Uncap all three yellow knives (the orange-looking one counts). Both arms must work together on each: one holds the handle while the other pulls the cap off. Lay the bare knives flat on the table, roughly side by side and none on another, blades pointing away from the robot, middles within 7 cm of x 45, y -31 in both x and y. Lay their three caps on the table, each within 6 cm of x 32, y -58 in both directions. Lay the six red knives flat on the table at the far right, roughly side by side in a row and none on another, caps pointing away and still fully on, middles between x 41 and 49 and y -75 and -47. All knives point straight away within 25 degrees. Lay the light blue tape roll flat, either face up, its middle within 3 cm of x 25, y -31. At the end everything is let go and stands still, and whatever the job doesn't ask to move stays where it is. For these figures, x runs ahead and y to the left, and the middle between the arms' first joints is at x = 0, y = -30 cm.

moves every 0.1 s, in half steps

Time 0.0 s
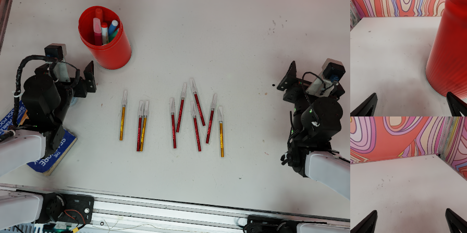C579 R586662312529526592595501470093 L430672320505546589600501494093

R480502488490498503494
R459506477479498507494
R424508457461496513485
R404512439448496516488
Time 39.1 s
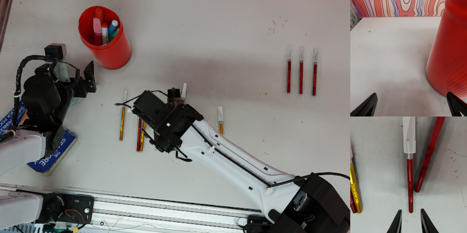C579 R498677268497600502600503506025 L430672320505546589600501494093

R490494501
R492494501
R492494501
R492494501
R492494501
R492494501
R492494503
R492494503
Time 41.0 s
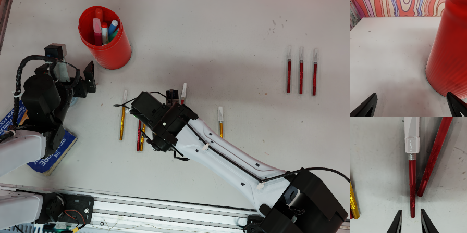C579 R498680267498600500600502506025 L430672320505546589600501494093

R506516497497500494500
R506516497497500494500
R508520497495500495500
R508518497495500495500
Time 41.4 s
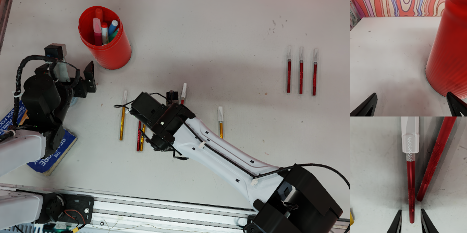C579 R498683267501600499600500506025 L430672320505546589600501494093

R506516497497500494500
R508516497497500494500
R508518497497500494500
R507520495495500495500
R500500500500500500500
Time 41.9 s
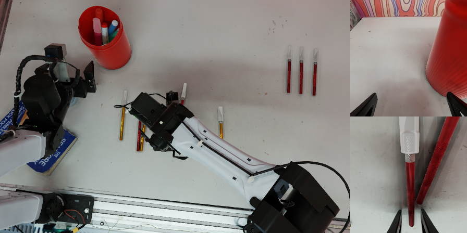C579 R498684267501600498600499506025 L430672320505546589600501494093

hold
hold
hold
R500498500
R502496498
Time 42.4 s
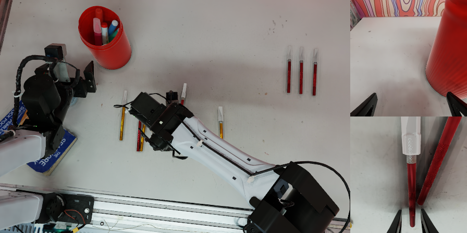C579 R498684267501600498600499506025 L430672320505546589600501494093

R502496498500500498475
R502496498500500498475
R502496498500500498491
R504496500500500498494
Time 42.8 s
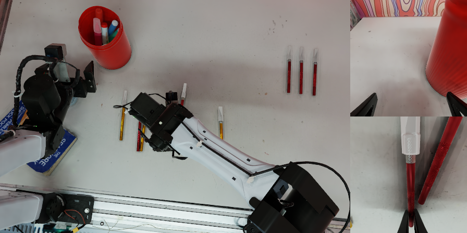C579 R498684267501600498600499506007 L430672320505546589600501494093

R504496500500500498494
R504498500500500498494
R506476499
R508454501
R536428516500502500494
R564412530500504500494
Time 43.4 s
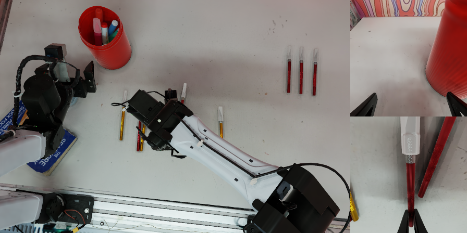C579 R498679268502600498600499505007 L430672320505546589600501494093

R611418551500506500494
R639430570502508500494
R654456572502504500494
R659478563500500498494
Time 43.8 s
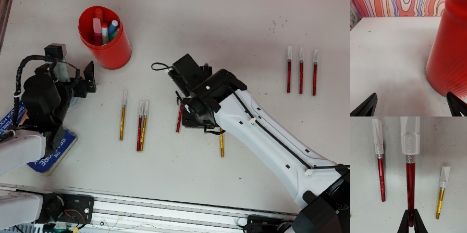C579 R518670281499600499600500496007 L430672320505546589600501494093

R658492559498496496494
R653492562500496498494
R651488564502494498494
R649488564502494498494
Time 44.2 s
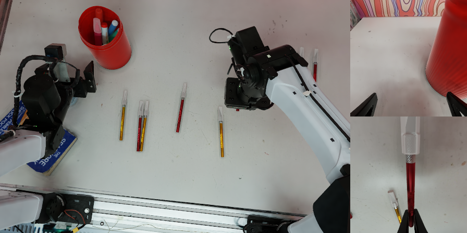C579 R543670292499600498599500490007 L430672320505546589600501494093

R646490571502494498494
R644500573500494498494
R626528557498494496494
R608548543496492497494
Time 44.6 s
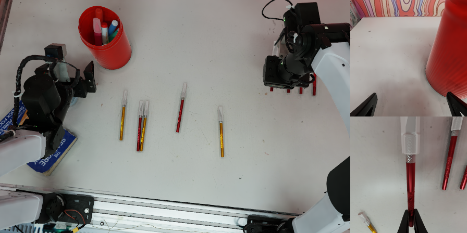C579 R566671304499600500599501486007 L430672320505546589600501494093

R569562522496492497494
R541564519500492498494
R518550514504494500494
R513544504
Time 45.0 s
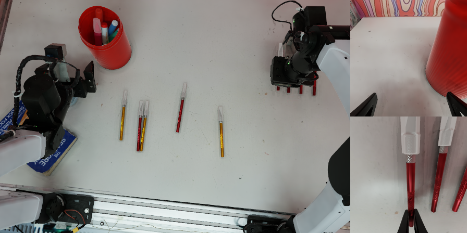C579 R571680307500600499599500488007 L430672320505546589600501494093

R510532499
R510522497
R510514497
R509512495
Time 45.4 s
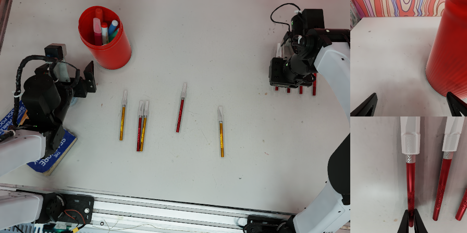C579 R571682308500600501599500489007 L430672320505546589600501494093

R509510493
R507510493
R507510491
R507510491
R507508491
R507508491
R507508491
R507508491
R507508491
R507508491
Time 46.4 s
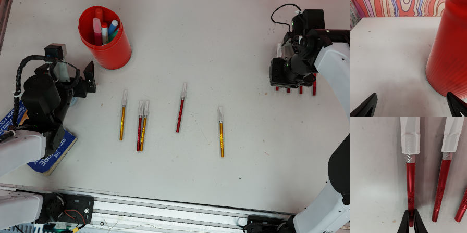C579 R572682308500600500599500489007 L430672320505546589600501494093

R505506493
R503504496
hold
hold
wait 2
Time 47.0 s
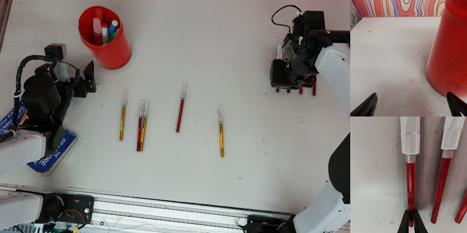C579 R572683307500600499599500489007 L430672320505546589600501494093

R500500498500500498515
R500500498500500498515
R500498500500500500512
hold
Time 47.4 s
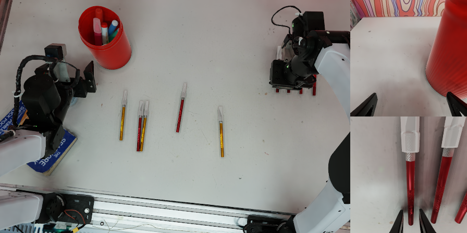C579 R572683307500600499599500489020 L430672320505546589600501494093

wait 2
R498476500
R496452500
R467426492
R436402490
R390408473506504501500
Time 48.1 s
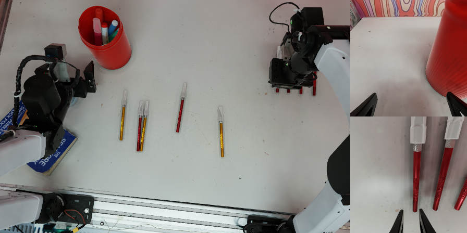C579 R568678305500600496599500490020 L430672320505546589600501494093

R354416461508504501500
R339438451508508503500
R342462445506514503500
R346478442504518503500
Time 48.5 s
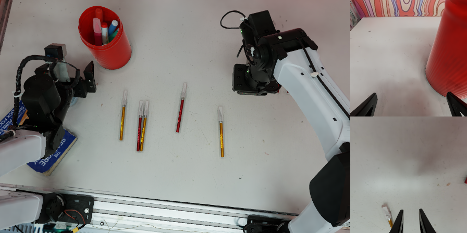C579 R542672298500600499600500493020 L430672320505546589600501494093

R347480448505518505500
R345484452507518505505
R348488458509520507505
R361504469509520507500
